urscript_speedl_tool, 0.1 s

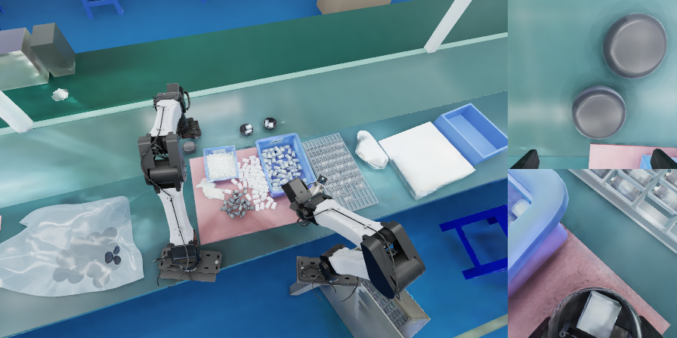R 220 916 357, 25 86 44, 85 2 -53, 60. L -246 864 605, -5 99 14, 96 0 28, 83. Camera 940, 2 88 48, 100 -2 0

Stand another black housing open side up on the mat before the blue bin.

speedl(in_tool([0.001, -0.004, 0.003, 0.00, 0.00, 0.00]), a=5) # right
rq_move(123) # right
speedl(in_tool([0.000, 0.000, 0.000, 0.00, 0.00, 0.00]), a=5) # left
rq_move(32) # left
